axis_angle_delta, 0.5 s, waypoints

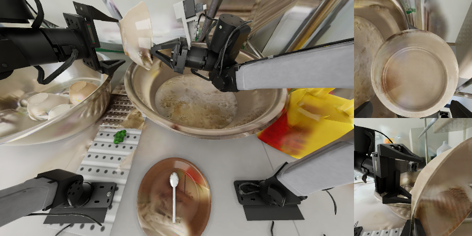R 325 54 325, 12 98 13, 99 -11 -11, 4. L 339 163 339, 78 -58 -23, 18 -13 97, 92. Camera -17 -2 462, 60 -1 -80, -1 -100 1

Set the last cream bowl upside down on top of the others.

right position: 0.1 0.0 0.0; rotation: -0.17 -0.41 -0.90 0.2; gripper: 0.0
left position: 2.1 -0.4 -0.1; rotation: -0.50 -0.86 0.11 1.0; gripper: 9.2
